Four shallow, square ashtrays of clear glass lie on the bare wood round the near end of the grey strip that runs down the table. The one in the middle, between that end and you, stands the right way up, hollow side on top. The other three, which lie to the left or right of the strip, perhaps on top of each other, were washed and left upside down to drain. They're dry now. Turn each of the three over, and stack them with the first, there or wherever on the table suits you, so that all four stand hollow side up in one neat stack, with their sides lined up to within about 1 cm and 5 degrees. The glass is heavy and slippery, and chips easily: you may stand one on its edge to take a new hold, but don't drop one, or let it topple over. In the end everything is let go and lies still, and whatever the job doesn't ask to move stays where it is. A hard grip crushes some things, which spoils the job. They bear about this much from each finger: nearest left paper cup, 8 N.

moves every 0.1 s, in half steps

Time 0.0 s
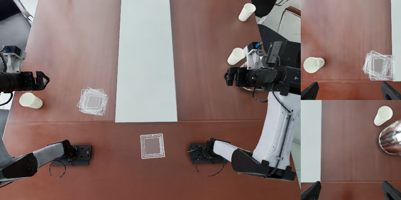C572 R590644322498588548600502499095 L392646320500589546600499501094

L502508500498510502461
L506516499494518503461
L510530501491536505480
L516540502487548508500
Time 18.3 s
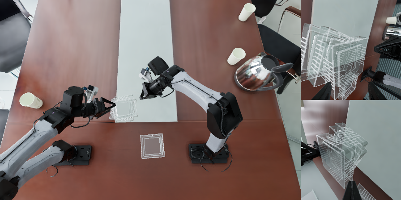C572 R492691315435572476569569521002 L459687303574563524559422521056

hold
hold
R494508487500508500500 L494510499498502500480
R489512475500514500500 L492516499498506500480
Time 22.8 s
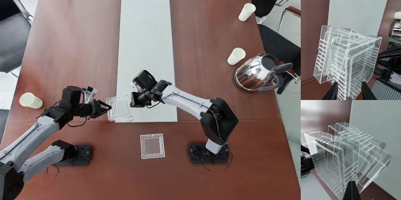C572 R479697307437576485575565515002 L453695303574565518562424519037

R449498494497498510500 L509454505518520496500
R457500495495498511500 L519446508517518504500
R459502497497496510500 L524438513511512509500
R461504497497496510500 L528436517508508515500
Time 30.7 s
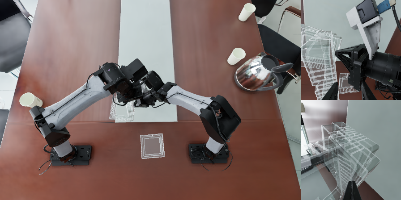C572 R482701308429568482567573514002 L488674310520598503596480522036

L479510495495498511500
L479510495495498511500
L481508496497498510500
L483508496497498510500
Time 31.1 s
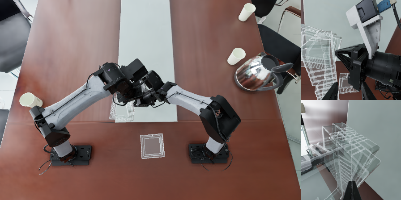C572 R482701308429568482567573514002 L488674310520598503596480522036

L483508496497498508500
R514486502498502512500 L483506496497498508500
R527472505495504525500 L486502498499498506500
R524450501492504535500 L486498498
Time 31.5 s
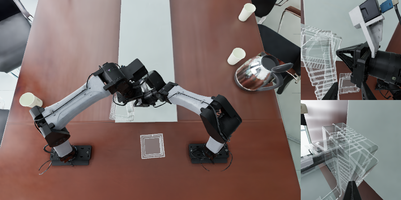C572 R484701309426565482564576511002 L488674310520598503595480522036

R518426498493502537500 L488496498501498504500
R499412494497498539500 L488496498
R491410491499496536500 L488496498
R494434487499496526500 L486478498
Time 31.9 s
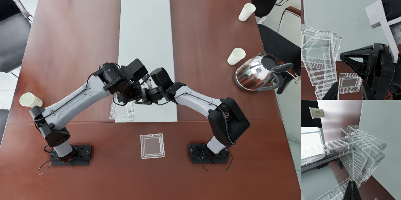C572 R485692310417554482553584508002 L488674310520598503595480522036

R500458486498496518500 L486460498
R504474487500496512500 L488450500503498490500
R507480489499496508500 L494444503509500473500
R505480489501496508500 L480450499512502464500
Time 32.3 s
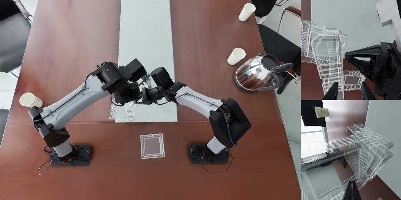C572 R484690309416551481550586507002 L484673308518598501596482523036

R505480491501498508500 L466442500515504458500
R505484491501498506500 L466438504520504449500
R503488496 L475444507523508443500
R500494500 L489452509524508436500
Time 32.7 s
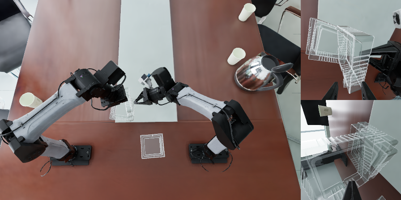C572 R485688308415549481548587508002 L474671306530595503592470525036

L504452514526508432500
L514450518529508430500
L519446520531508429500
L521444522533510427500
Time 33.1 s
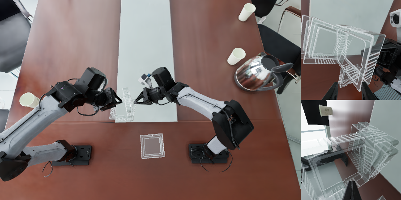C572 R485688308414548480547588508002 L468674304554584508580446526036

L521442522533510427500
L521442522535510427500
L521438520535510429500
L521438520537508429500
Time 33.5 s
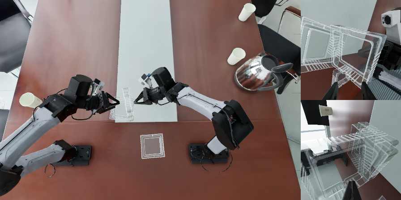C572 R485688308414548480547588508002 L466677304573567512563426524036

L521436520537508429500
L521438520538508433500
L523432521536508439500
L523428521538508447500
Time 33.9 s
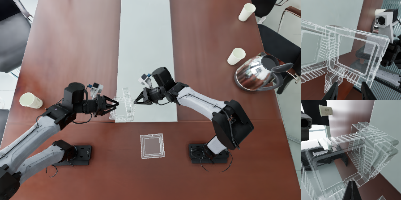C572 R485688308414548480547588508002 L466681304585550516546414523036

L521424520536506453500
L516428518537506455500
L512432515535504457500
L510434515533504459500
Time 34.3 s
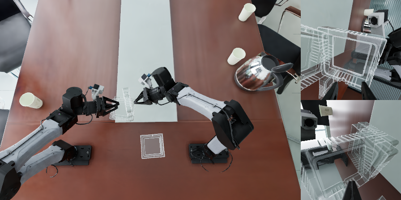C572 R485688308414548480547588508002 L467682304592535519532407520036

L510432515532506468500
L510428515531506476500
L510428513530506480500
L507436509526506485500
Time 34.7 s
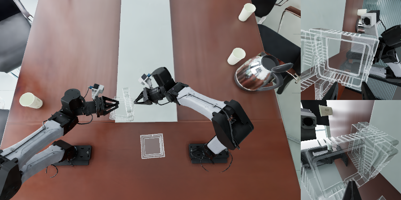C572 R485688308414548480547588508002 L467681305594529520526405517036

L507442509525504487500
L505446507523504487500
L505450507521504489500
L505456507517504490500
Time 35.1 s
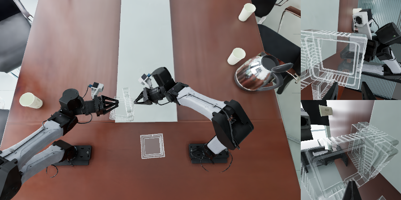C572 R485688308414548480547588508002 L468677305595524520522403511036

L505468507513502494500
L503478506510500497500
L501490504
hold
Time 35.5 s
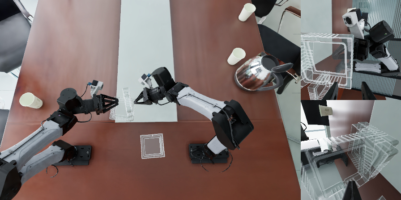C572 R485688308414548480547588508002 L468673306596520520519402506036

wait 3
L500504502
L500504502
L500504502
L500504502
L500504502
L500504500
hold
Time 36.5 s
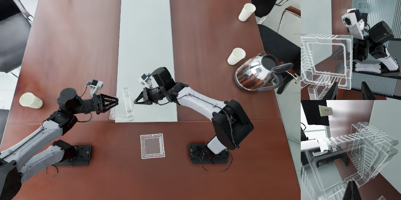C572 R485688309415548481548588508002 L468673306596520520520402505036

L500504500
hold
hold
L509506505498502500512
L515508510498502500512
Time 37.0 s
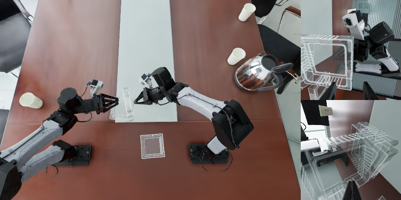C572 R485688309415548481548588508002 L469674307596521520520402506044

L522508515498502500506
L524502517
L528494515505502495500
L528492513505502495500
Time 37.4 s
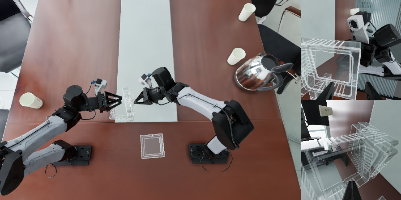C572 R485688309415548481548588508002 L472677309595523519522403508048

L525492509505500495500
L523490507503500496500
L515488506503498496500
L515490506
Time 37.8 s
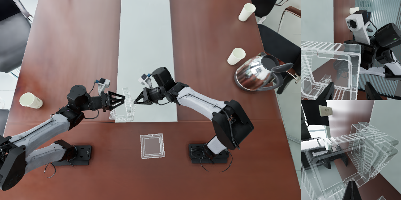C572 R485688309415548481548588508002 L475677310596523519522403506048

L517492506
L521494505
L515494506
L509490505
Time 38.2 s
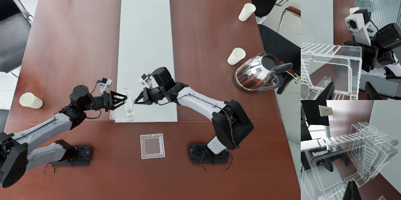C572 R485688309415548481548588508002 L477677310596523519522403506048

L504490503
L504490501
L504490501
L504490501
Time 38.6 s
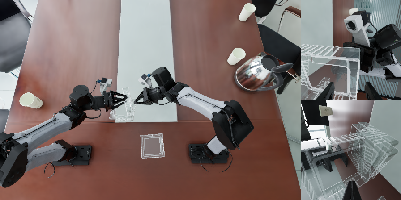C572 R485688309415548481548588508002 L477677310595522519522403506048

L504492501
L502496500
hold
hold
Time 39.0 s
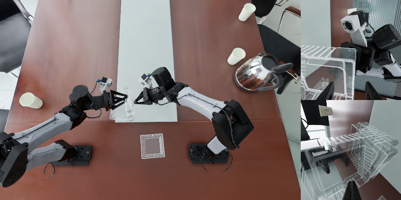C572 R485688309415548481548588508002 L478676310596521520520402505048

hold
hold
hold
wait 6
R512498502 L500502500498500500460
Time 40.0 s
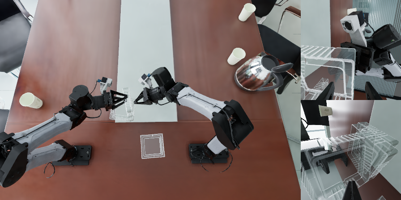C572 R485688309415548481548588508002 L478676311596521520520402505038

R525494505 L500504500498500500460
R541488509 L500502500498500500472
R549480508 L500500498500500500488
R551468502 L500496498500500500489
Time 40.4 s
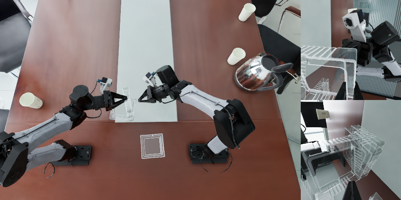C572 R491689312415550482550586506002 L478676311596521520520402506012

R550456496503494506500 L500494498500500500489
R541454493503494508500 L500486498499500506490
R533456492503494508500 L500476498497500510490
R519462490501492508500 L498464500495500523490
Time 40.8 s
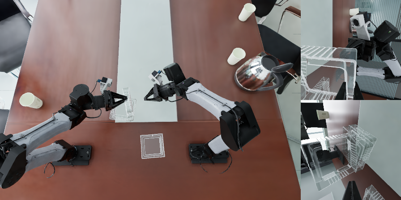C572 R498687313416551482551586506002 L478676310595525519524403508012

R509464489501494508500 L498452500496502529490
R501466492503494510500 L508452481502506528490
R499466494503496510500 L515456462509510523490
R497466494503496510500 L528464432515518524490
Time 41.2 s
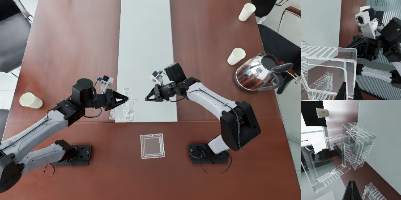C572 R498687312416551481550586506002 L480674307590541515539409512012

R499466496503496510500 L536462419518524528490
R498470496503498508500 L541450414527532535490
R498478500503498506500 L543442414533536538490
R498490500 L537450425538542544490
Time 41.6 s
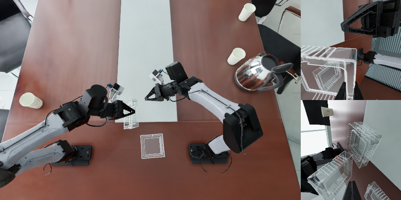C572 R498683311414548481547588508002 L488670291582557502557418495012

L528470434536546548490
L517492447537550554490
R502504500 L508500451537554556490
R500504500 L504496449539558553490
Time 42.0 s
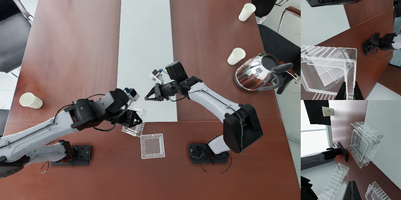C572 R498682311414547480547588508002 L494669282566575494571436471012

R500504500 L502490451541562549490
L498490454540564547490
L494492456540566547490
L491496459538568547490
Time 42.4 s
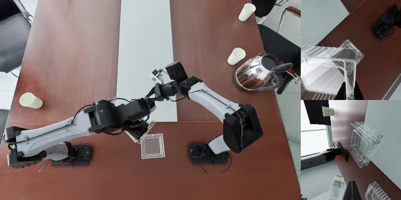C572 R498682311414547480547588508002 L499669274544589491568460438012

L489496461538568547490
L487510461536566546490
L487522459536562544490
L486550455531556540490
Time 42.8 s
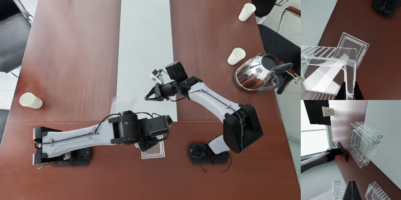C572 R498682311414547480547588508002 L503672264520598495545486412012

L490566455531552536490
L500584454528546531490
L508598455526540527490
L511600460525536523490
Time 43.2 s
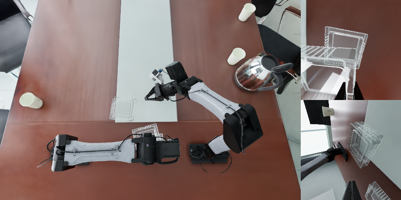C572 R498682311414547480547588508002 L505685254507600501525499403012

L514596466523532519490
L511572478520526514490
L509550489519520510490
L501522504517512508490
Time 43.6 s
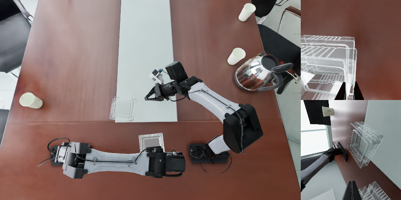C572 R498682311414547480547588508002 L509700245500600506510506401012

L492506513515506506490
L488494520511504507490
L484488520511502505490
L484488520511502507490
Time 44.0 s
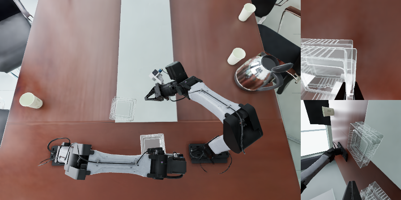C572 R498682311414547480547588508002 L510702245500600508508508401012

L484488518511502507490
L486488516509502505490
L487488512505500505490
L491490507
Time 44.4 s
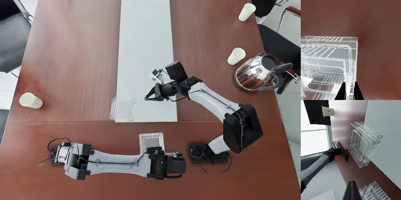C572 R498682311414547480547588508002 L508702247498599511507511401012

L496490502
L500494500
hold
hold
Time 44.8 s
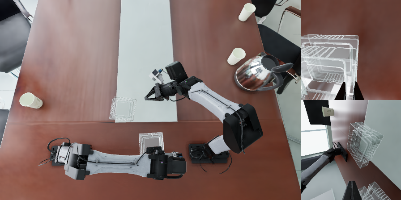C572 R498682312414547481547588508002 L508701247497599512507512401012

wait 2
L501506496502500500490
L503512494506500499490
L505514493508500499490
L505520495506498499490
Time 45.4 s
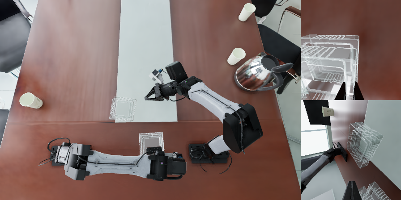C572 R498683312414547481547588508002 L508701247497599513506513401012

L505526495
L506530497
L502530500
L500528500
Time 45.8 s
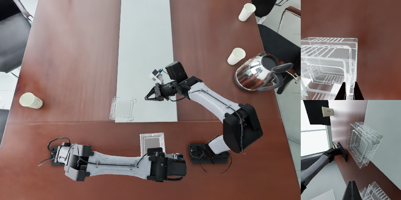C572 R498683312414547481547588508002 L509701246499599514506514401012

L496526501
L496524501
L496524501
L496524501
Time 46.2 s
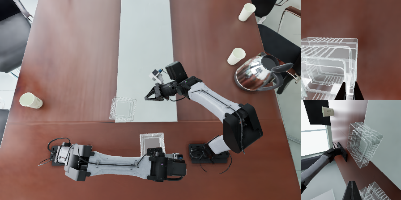C572 R498683312414547481547588508002 L509702246499599514506514401012

L498520500
L500512498
L500504498
hold
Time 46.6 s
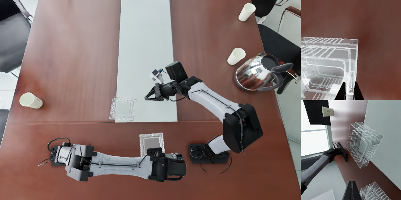C572 R498683312414547481547588508002 L509705246497599515508515401012

hold
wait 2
L500502502
L500508500
L500510500
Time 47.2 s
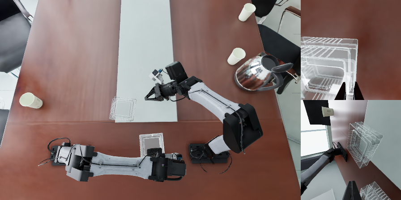C572 R498683312414547480547588508002 L509706246497599515508515401012

L500512500
L502512500
L502512500
L500514500
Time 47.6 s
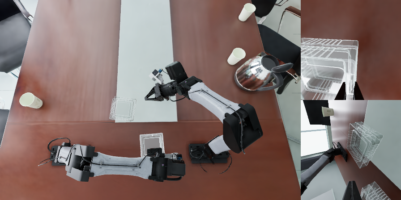C572 R498683312414547480547588508002 L509706246498599516508516402012

L498516500
L500500500500500500490
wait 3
L502500500500500498525
L502500500500500498525
L502500500500500500520
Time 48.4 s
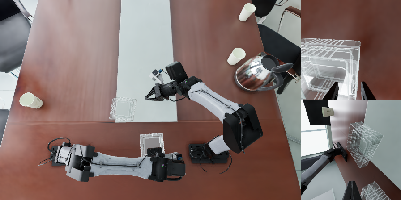C572 R498683312414547480547588508002 L509706247498598517508518402035

L499502494
L499502494
L501502494
L501496494
L501490494
L501472494
L501456494
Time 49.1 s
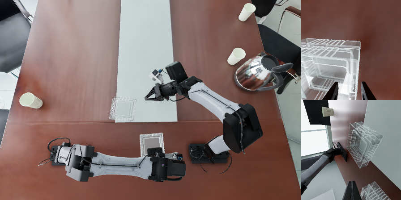C572 R498683312414547480547588508002 L510705247499598517508517402035

L499442494
L493436495
L477448509493494505500
L461464523489488506500
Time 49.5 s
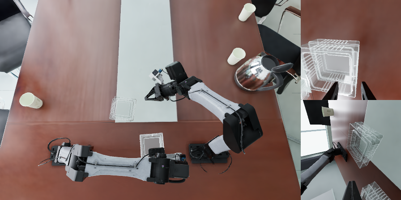C572 R498683312414547480547588508002 L511697247501599517508517402035

L437472544480478505500
L424462566474470501500
L416454585467460494500
L417452589462454487500
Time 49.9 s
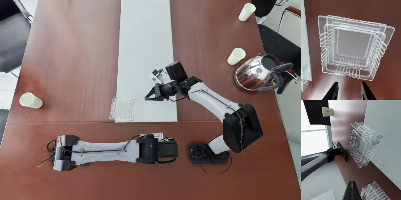C572 R498683312414547480547588508002 L498692259496600506525506403035

L412464586458450483500
L416472581455448478500
R493510495499506492500 L423482576452444472500
R487520492500510484500 L427488576451444466500
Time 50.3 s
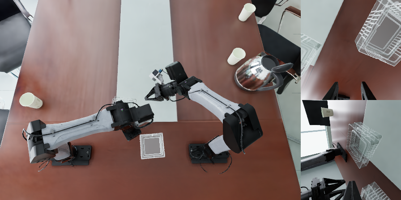C572 R498684311415549481549587507002 L481689276505599486556485418035

R476538483500522472500 L431490577454444459500
R465546476502530466500 L435488577458444453500
R459552479505540463500 L438486579463446448500
R458546487512550464500 L440482580469448444500
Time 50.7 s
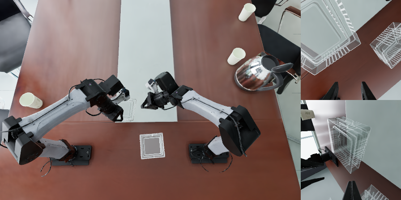C572 R492695303425565486565576499002 L466689292530592473577460450036

R464530505515550472500 L445490578474450439500
R472518514516548480500 L453498575480450436500
R485498526515536492500 L467508561486454437500
R496490529512526498500 L481510553494458438500
